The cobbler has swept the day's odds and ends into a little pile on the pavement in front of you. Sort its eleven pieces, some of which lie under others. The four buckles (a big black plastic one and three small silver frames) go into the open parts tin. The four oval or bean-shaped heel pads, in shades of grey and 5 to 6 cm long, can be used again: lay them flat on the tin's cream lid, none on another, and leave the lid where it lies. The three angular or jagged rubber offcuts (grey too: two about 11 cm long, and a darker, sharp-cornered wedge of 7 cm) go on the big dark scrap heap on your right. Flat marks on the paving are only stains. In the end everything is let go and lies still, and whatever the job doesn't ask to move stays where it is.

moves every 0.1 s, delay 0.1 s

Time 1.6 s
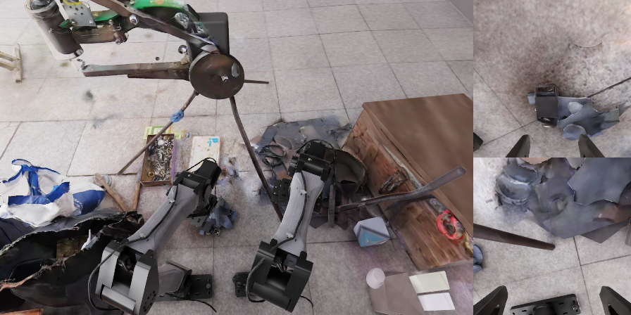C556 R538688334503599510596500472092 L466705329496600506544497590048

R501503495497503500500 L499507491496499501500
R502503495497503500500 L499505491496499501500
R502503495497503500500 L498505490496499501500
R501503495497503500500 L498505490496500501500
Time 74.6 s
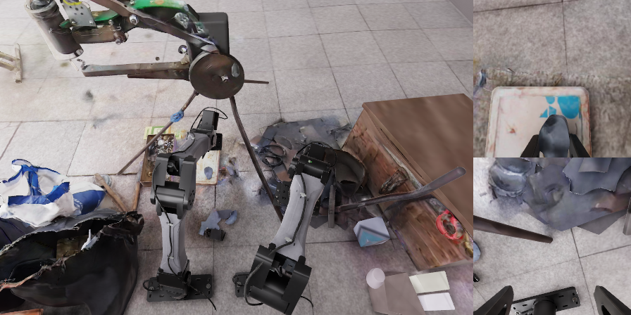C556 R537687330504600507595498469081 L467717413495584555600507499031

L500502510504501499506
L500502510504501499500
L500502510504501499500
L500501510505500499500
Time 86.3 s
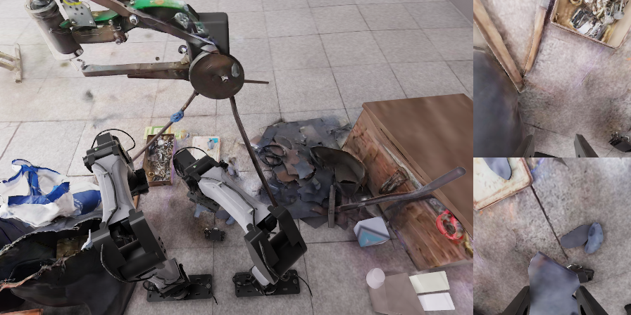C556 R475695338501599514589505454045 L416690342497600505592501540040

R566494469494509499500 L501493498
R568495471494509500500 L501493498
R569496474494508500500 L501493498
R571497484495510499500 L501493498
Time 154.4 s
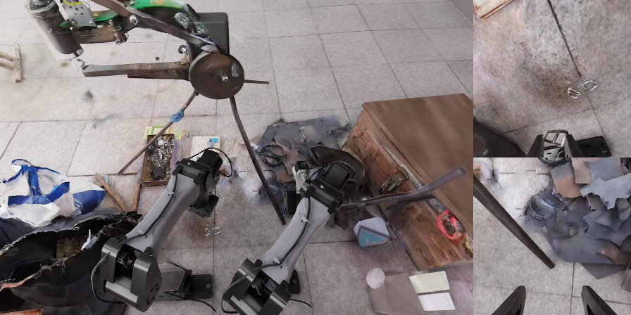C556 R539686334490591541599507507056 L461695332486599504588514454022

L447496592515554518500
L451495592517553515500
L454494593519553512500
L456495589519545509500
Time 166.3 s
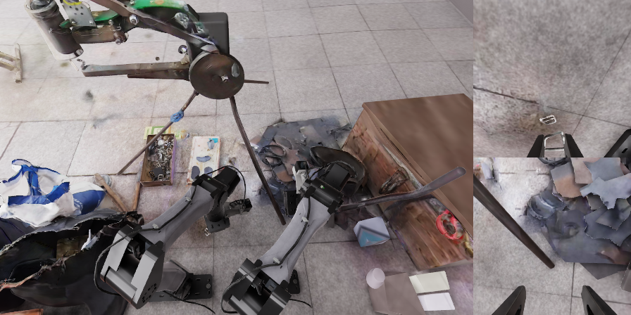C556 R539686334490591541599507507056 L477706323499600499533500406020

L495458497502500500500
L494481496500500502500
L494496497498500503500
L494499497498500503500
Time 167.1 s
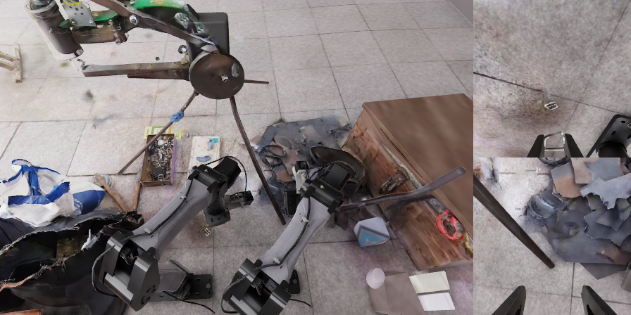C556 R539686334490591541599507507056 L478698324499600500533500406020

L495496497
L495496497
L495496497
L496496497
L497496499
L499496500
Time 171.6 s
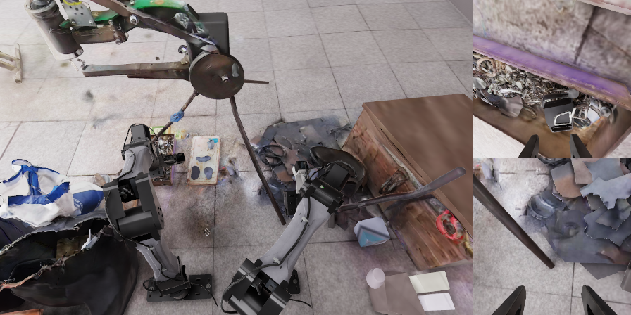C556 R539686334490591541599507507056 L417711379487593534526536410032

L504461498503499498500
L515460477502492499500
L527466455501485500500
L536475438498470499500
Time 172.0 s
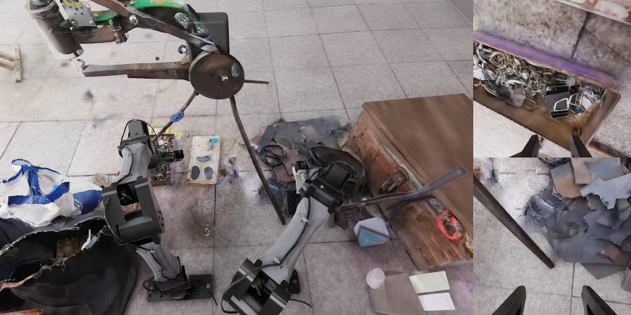C556 R539686334490591541599507507056 L419704376486594533529535411032

L541485433495458498500
L535489445495450496500
L529490454496446494500
L525494457496445493500
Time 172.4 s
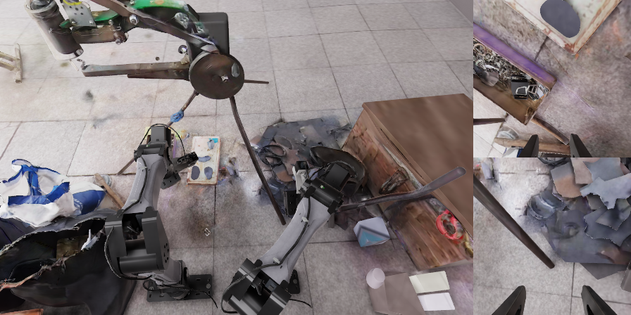C556 R539686334490591541599507507056 L434697359480595523557530424032

L525493459496445492500
L526491461498445491500
L528489463499445491500
L528493460499445491504
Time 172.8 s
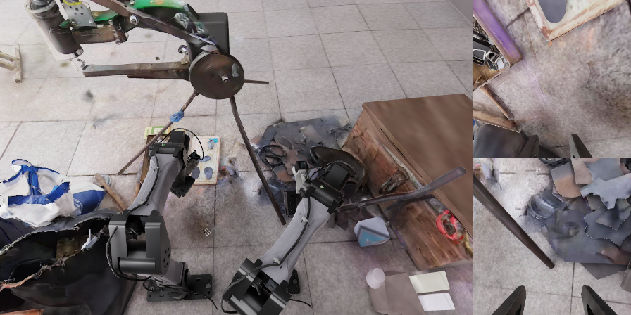C556 R539686334490591541599507507056 L444697347479598505588521458032

L529497458498444491500
L529498459499444490500
L529499458499444490500
L529500460501444490500
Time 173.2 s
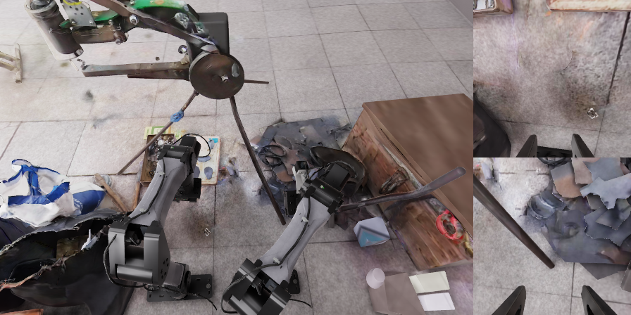C556 R539686334490591541599507507056 L453696337486599496599514507035

L530499463503443490500
L532507470506449489500
L534515477508455488500
L527525484507472491500
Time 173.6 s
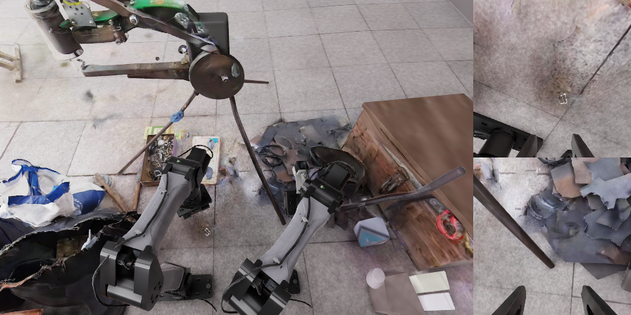C556 R539686334490591541599507507056 L462696327496600496585506552035

L521530494506486493500
L513525499504494495500
L509519500503498496500
L507512502502499497500
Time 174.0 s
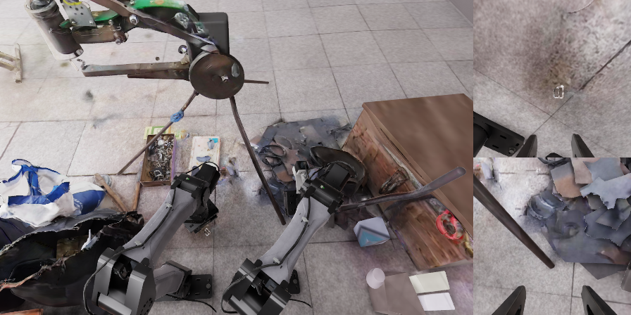C556 R539686334490591541599507507056 L467704321499600497577503564035

L507510502501499498500
L506508502
L505507502
L504507501
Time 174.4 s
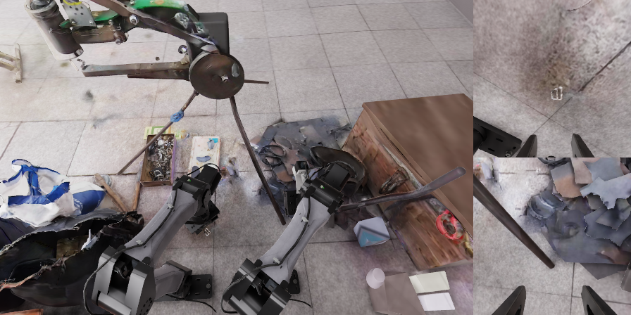C556 R539686334490591541599507507056 L467705321499600497576502565035

L504506501
L504506501
L504506501
L504506501
L504506501
L504505501
L504503501
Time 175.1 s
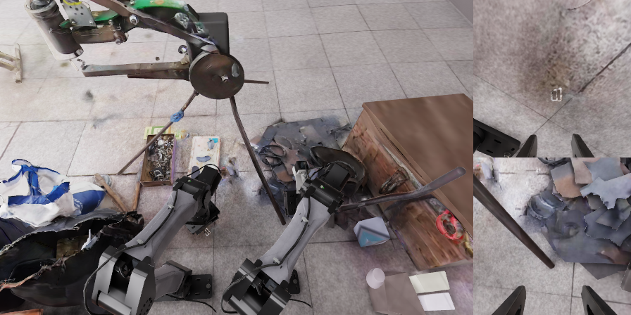C556 R539686334490591541599507507056 L467706321500600497576502565035

L503502501
hold
hold
hold
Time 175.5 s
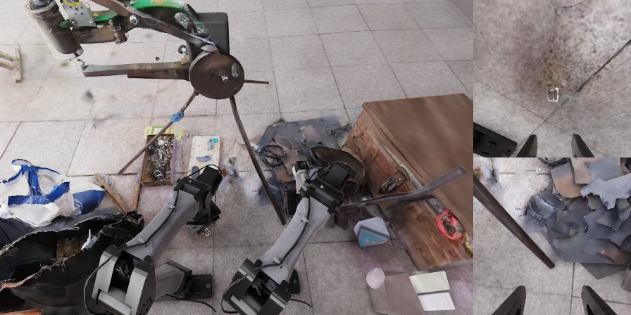C556 R539686334490591541599507507056 L468707322501600498576501565035

hold
L500507504501501499507
L501513510504503498507
L501523510504503498500
L501529510504503498500
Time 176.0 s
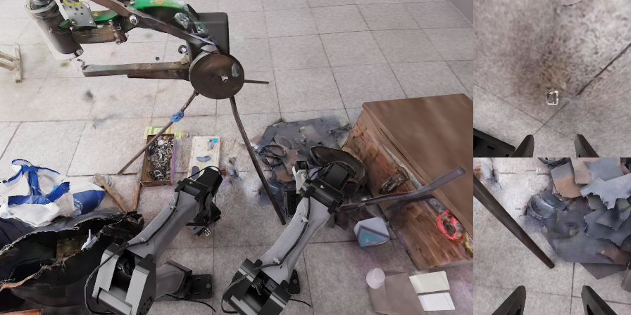C556 R539686334490591541599507507056 L468710322501600498576500565041

L500530509503502499500
L500528508503501499500
L500523508503501499500
L500519506502501499500
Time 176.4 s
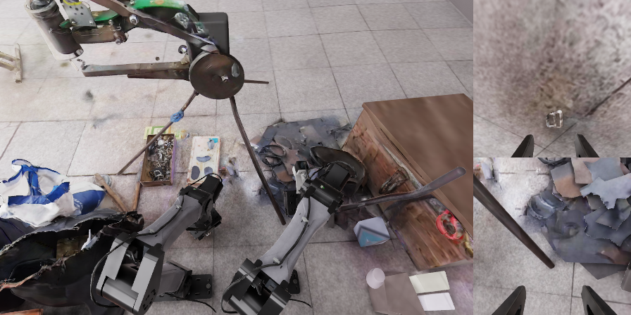C556 R539686334490591541599507507056 L468720321501600497577501564041

L499513504
L498509502500501500500
L498504501500500500500
L499502501500499500500
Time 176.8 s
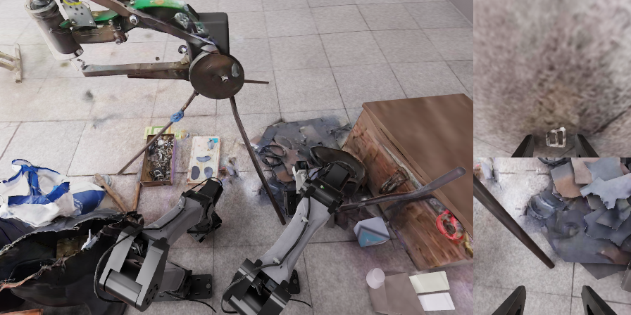C556 R539686334490591541599507507056 L468724321501600497577501564041

L499502501
L499502501
L499502501
L499502501
L499502501
L499502501
L499502501
L499502501
L499502501
L499502501
L499502502
L499502501
L499502501
L499502501500499500495
L499502501500499500495
L499502501500499500492
L497502500499499501492
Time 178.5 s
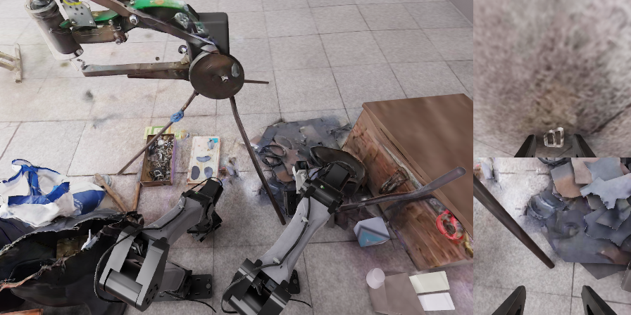C556 R539686334490591541599507507056 L468724322502600498577500564036

L497502500499499501492
L496502499499499502492
L496502499499499502492
L496502499499499502492
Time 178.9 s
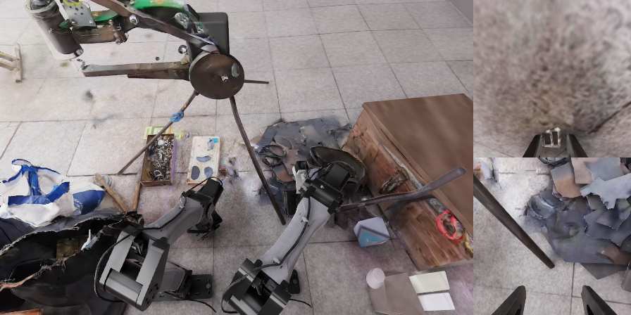C556 R539686334490591541599507507056 L469724322502600498577499564024

L495502498499499502492
L495502498499499502492
L495502498499500502492
L495502498499500502495
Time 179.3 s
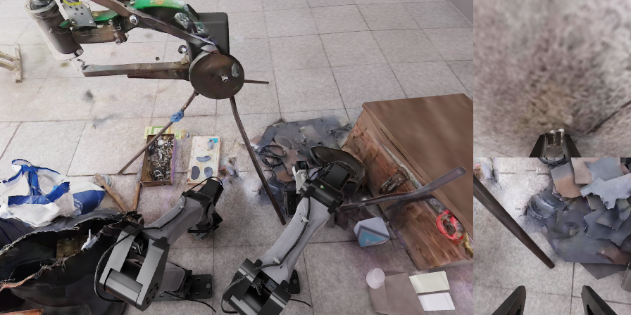C556 R539686334490591541599507507056 L469724322503600498577499564017

L495502498499500502495
L494492496498500502506
L493483494498500503500
L492473491496500503500
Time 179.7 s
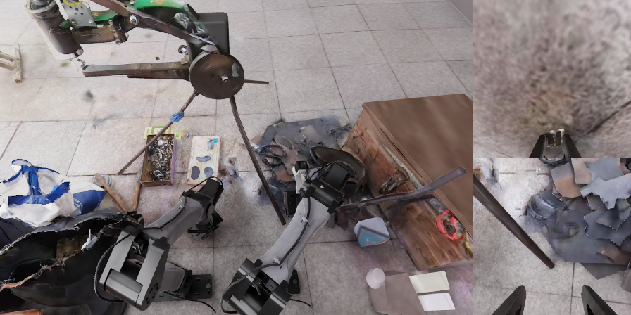C556 R539686334490591541599507507056 L469724322502600498577500564017

L491463490496500503500
L493450493498500503500
L492443491498500503500
L492437491498500502500
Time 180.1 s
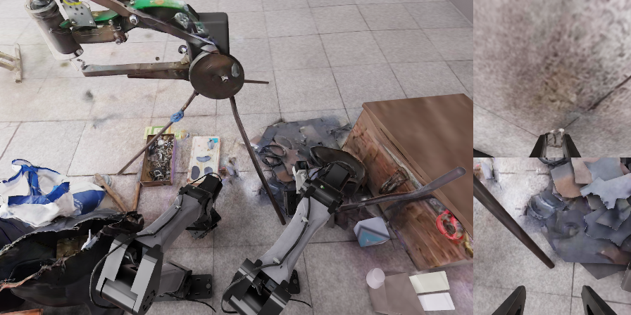C556 R539686334490591541599507507056 L468716320501600495576502565017

L492435492499500502500
L494447496501500501500
L496459500503500500500
L495481499501500501500
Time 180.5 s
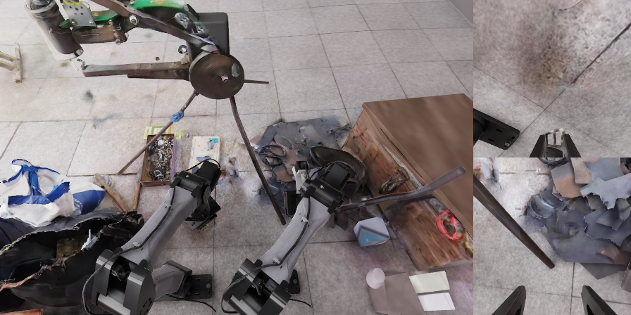C556 R539686334490591541599507507056 L469699322502600498576500565017

L496495500499500502500
L496498499
L496498499
L496496499
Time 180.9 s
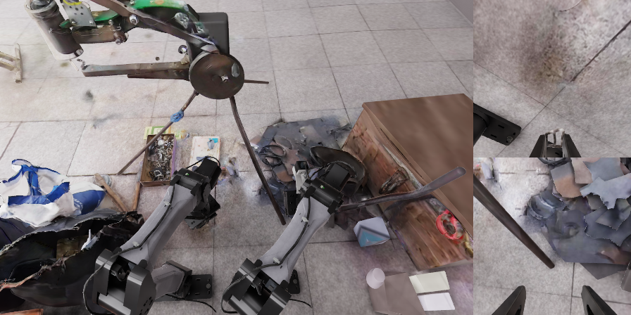C556 R539686334490591541599507507056 L469698322502600497576501565017

L496496500
L496496500
L496496499
L496496499
L496496499
L496496499
L496496499
L496496499
L496496499
L497496500
L498496500
L500496501
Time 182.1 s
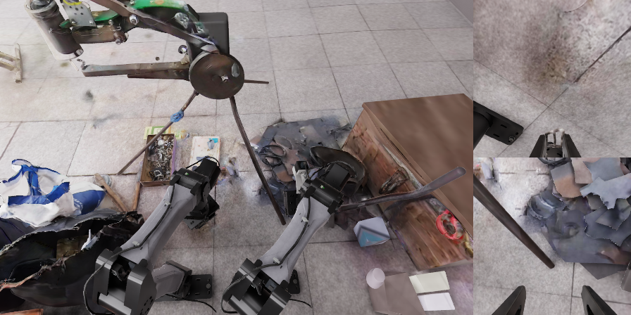C556 R539686334490591541599507507056 L468698322500600496576502565017

L501496502
L501496502
L501496502
L501496502
L501496502
L501496502
L501496502
L501497502
L501498501
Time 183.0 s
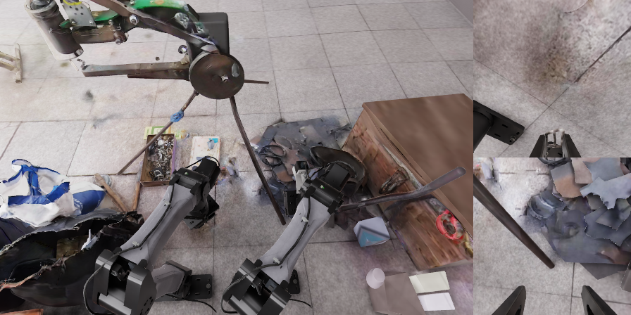C556 R539686334490591541599507507056 L468698322500600496576502565017

hold
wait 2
L498495503501510500500
L495491506500519500500
L485493521502533504500
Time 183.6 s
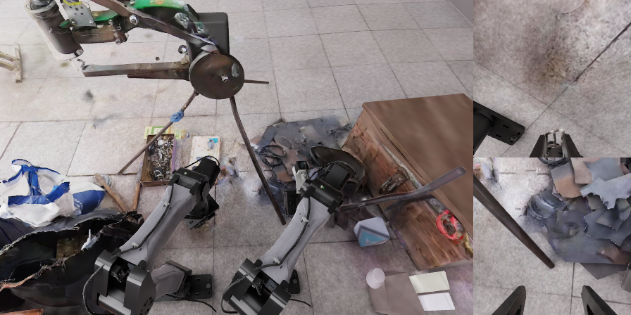C556 R539686334490591541599507507056 L467696322501600497579501562017

L477498534504543508500
L469505541502551511500
L467507545500557512500
L468506550501559511500
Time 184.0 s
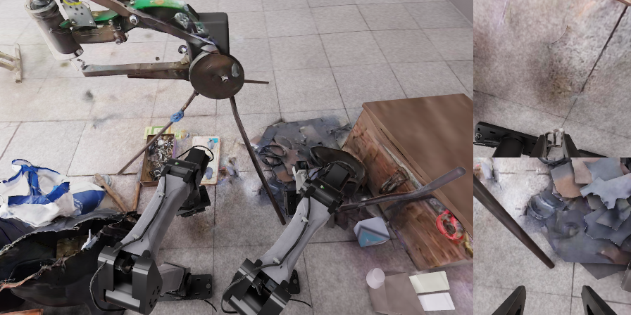C556 R539686334490591541599507507056 L459695330494600499595507530017

L469505553503561511500
L470505554504561510500
L470504555505560510500
L471504557506560510500
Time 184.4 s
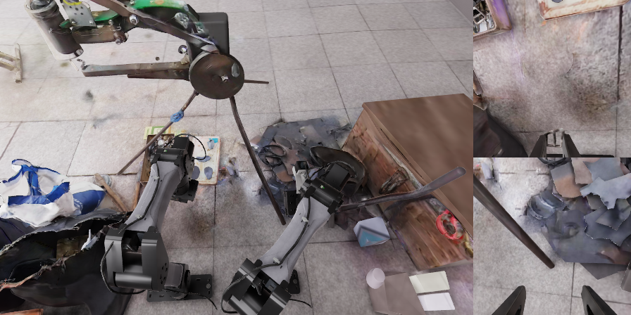C556 R539686334490591541599507507056 L447695341485599504596516477017

L472504558507561510500
L475504559508561507500
L478504561510562504500
L474506564511557503500
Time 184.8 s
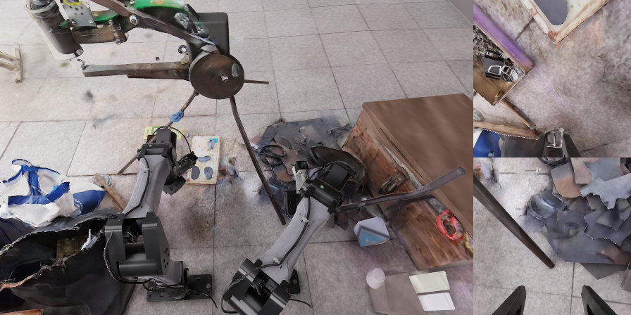C556 R539686334490591541599507507056 L435696353482597515568523431017

L470509567511552502500
L468513567510538501500
L468517565510525500500
L486529551507515498500
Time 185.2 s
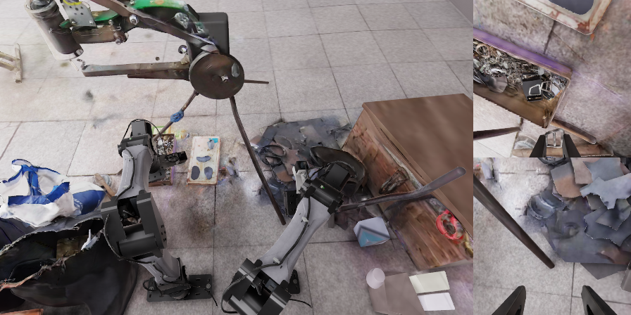C556 R539686334490591541599507507056 L421699368487596525535528410017

L501540538505509496500
L513539526503504495500
L516535519503500494500
L515529512502500496500
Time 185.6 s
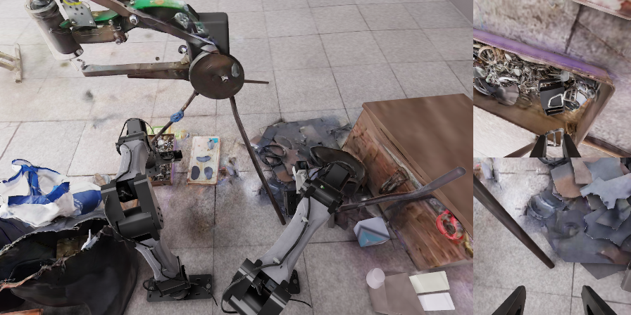C556 R539686334490591541599507507056 L417707377488596526528529409017

L511526507500499498500
L508522506
L506520505
L506519504500499498514
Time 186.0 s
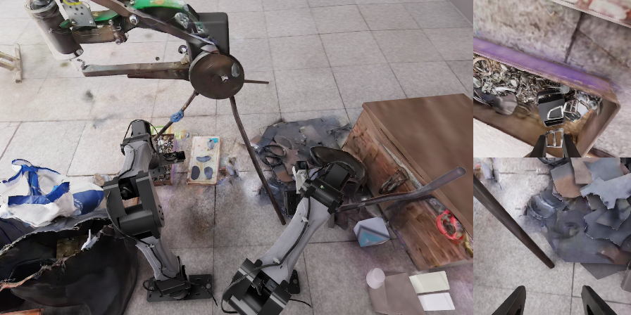C556 R539686334490591541599507507056 L418709378488596527528529408017

L506518504500499498511
L507518504500499498506
L507518504
L507518504
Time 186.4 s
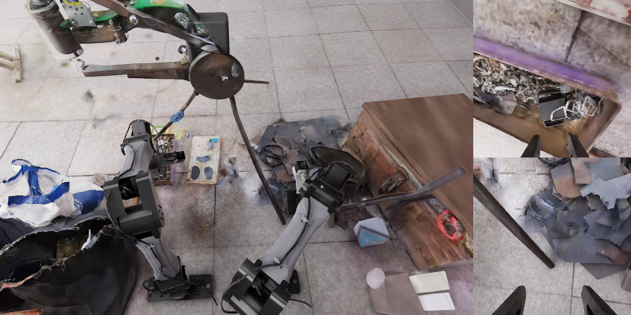C556 R539686334490591541599507507056 L418709378488596526528529409028

L507518504
L504507501500501498500
L501493497499503498500
L499478494500503497500
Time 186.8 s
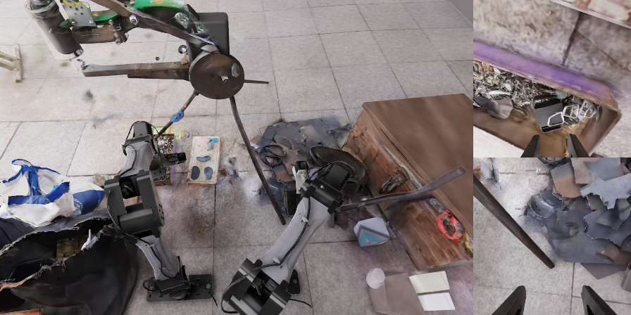C556 R539686334490591541599507507056 L418711377488596526529528408028

L498468492501503494500
L512465472500498493500
L526464451499493493500
L544463442498483482500
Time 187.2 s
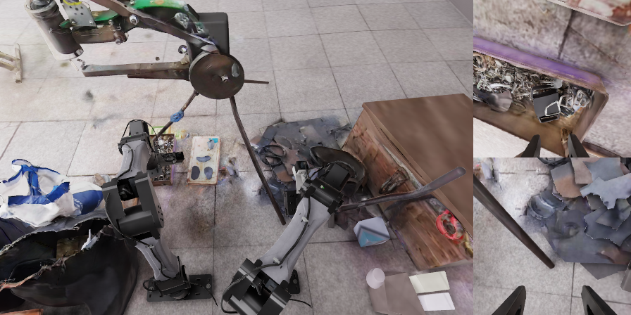C556 R539686334490591541599507507056 L418707374490596524530526408028

L554466442496474470500
L543471459499469464500
L533477467500467463500
L521480479504472469500
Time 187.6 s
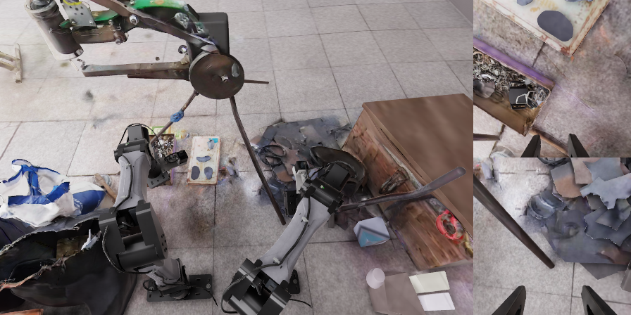C556 R539686334490591541599507507056 L430696360504596526554520418028

L512480488507476475500
L510483492507484483500
L508486494507490488500
L507493496504495491500
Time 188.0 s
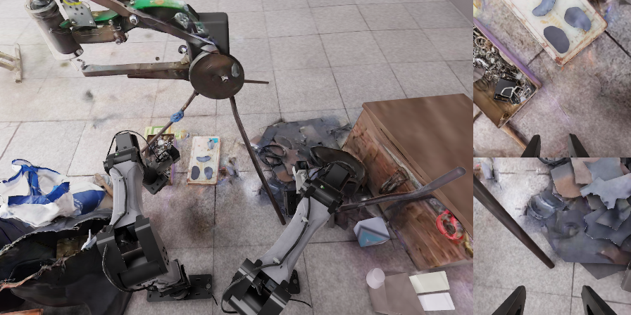C556 R539686334490591541599507507056 L432692355515593532574510434028

L505499500502497493500
L505499502502499494500
L505499502502499495500
L504499502502500495500
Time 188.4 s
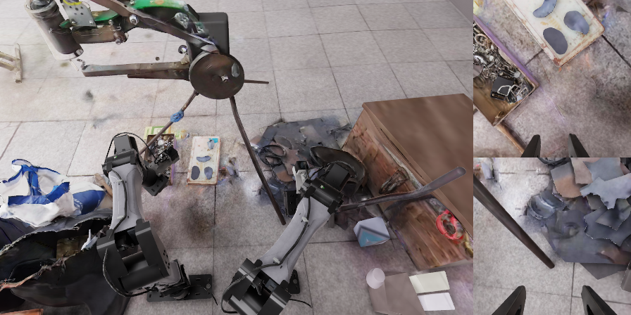C556 R539686334490591541599507507056 L433692354517593533577508436028

L504499502502500495500
L504499502502500495500
L504499502502500495500
L504499502502500496500
L504499502502500496500
L504499502502500496500
L504499502502500496500
L504499502502500496500
L503499502502500496500
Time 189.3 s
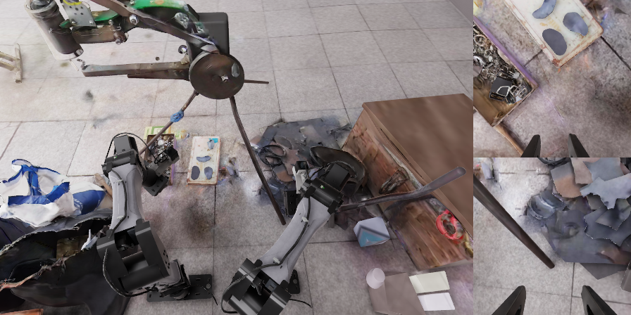C556 R539686334490591541599507507056 L433692354518593533577507436028

L502498502502500497500
L501498502
L501499502
L500499502
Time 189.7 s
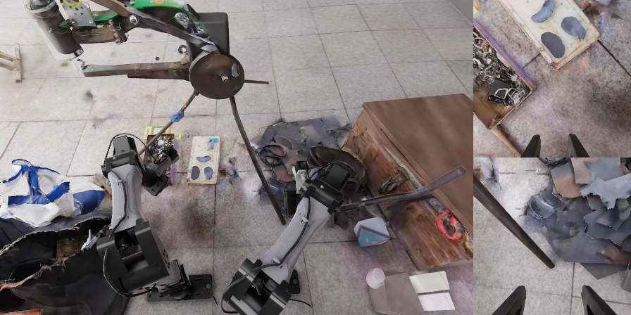C556 R539686334490591541599507507056 L434692354521592534577506437028

hold
hold
hold
hold
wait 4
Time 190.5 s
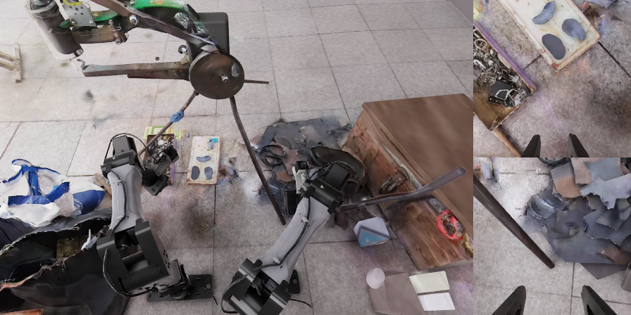C556 R539686334490591541599507507056 L434692355521591535577506437028

hold
hold
hold
hold
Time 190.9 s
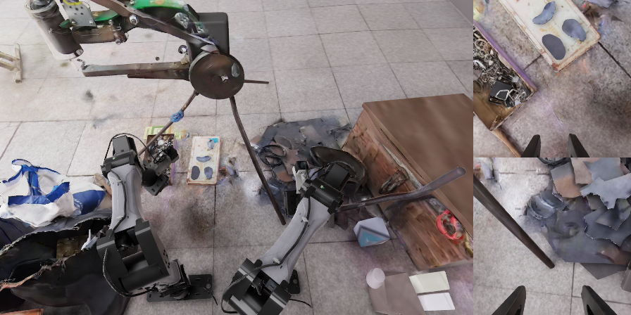C556 R539686334490591541599507507056 L434692355521591535577506437028

done
